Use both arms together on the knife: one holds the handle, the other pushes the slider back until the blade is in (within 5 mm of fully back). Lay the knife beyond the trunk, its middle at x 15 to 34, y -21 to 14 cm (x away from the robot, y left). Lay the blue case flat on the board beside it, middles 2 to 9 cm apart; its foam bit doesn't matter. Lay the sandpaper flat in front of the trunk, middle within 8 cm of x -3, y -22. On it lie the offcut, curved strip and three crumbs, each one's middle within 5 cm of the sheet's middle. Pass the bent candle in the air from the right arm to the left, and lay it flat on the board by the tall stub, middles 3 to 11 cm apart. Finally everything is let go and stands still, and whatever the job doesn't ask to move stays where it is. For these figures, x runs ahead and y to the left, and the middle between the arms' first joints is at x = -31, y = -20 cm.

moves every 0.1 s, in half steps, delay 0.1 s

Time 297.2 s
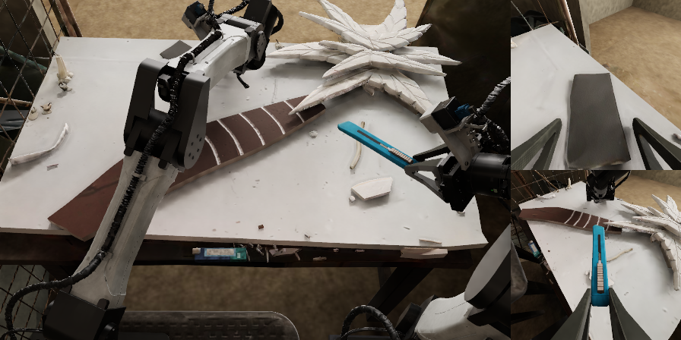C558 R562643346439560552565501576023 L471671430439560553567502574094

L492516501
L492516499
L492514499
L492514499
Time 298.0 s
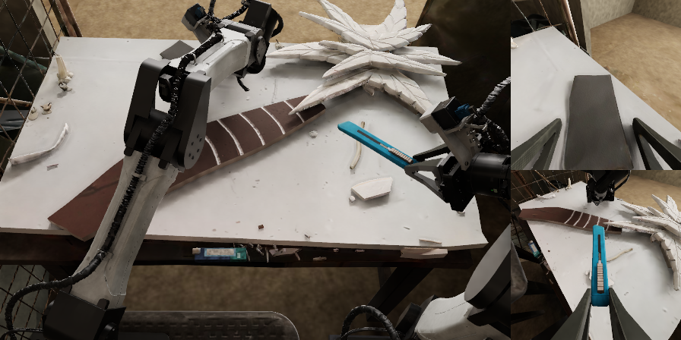C558 R562643346439560552565501576023 L470672431437556554566501575094

L501512494492502497500
L503512494492502497500
L505512494494504495500
L505512494494504495500
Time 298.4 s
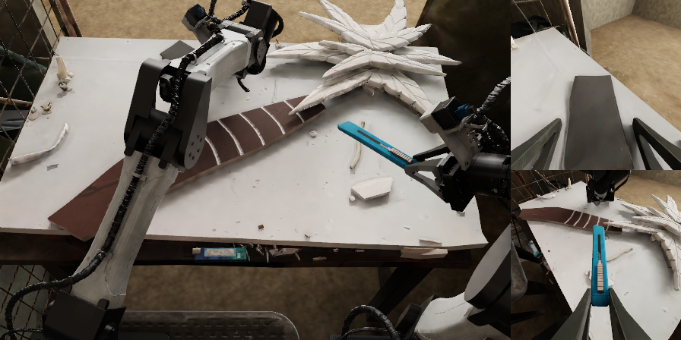C558 R562643346439560552565501576023 L470672431437556554566501576094

L505512494494502497500
L504510496494502497500
L504510496494502497500
L502508496
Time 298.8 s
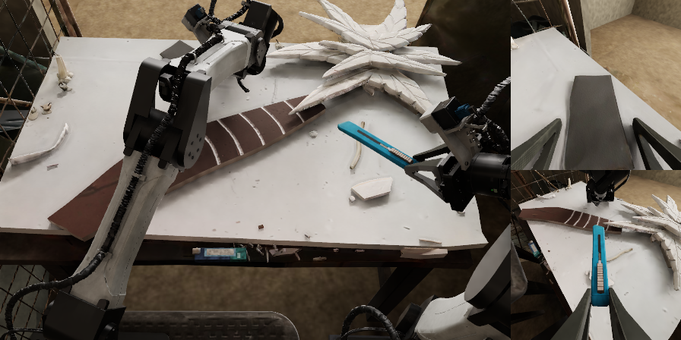C558 R562643346439560552565501576023 L470672431437556554566501575094

L502508496
L500508496
L500508496
L500508496
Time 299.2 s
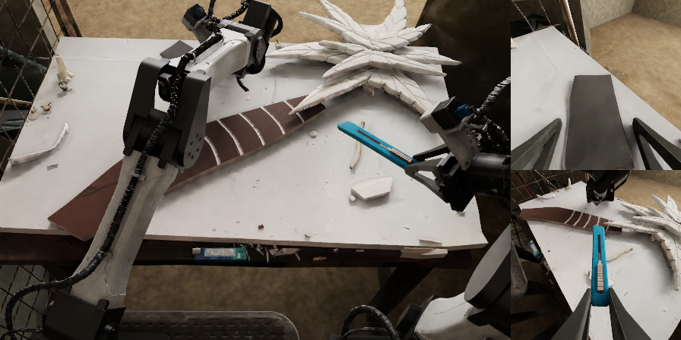C558 R562643346439560552565501576023 L470672430438557554566501575094

L500508496
L500508498
L500508498
L500508498
L498508498
L496506498
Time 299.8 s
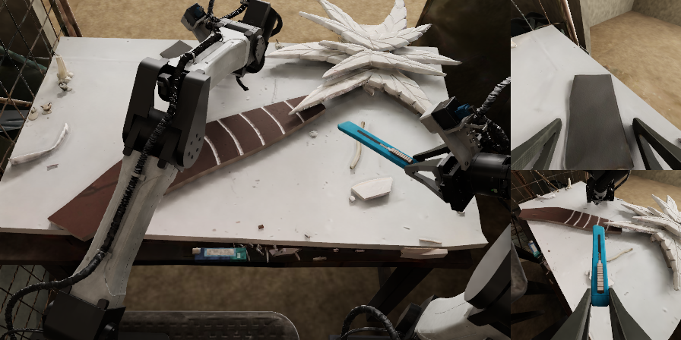C558 R562643346439560552565501576023 L470672430438558554566501575094

L498506498500500502468
L498506498500500502468
L498508498500500502483
L498506498500500502490
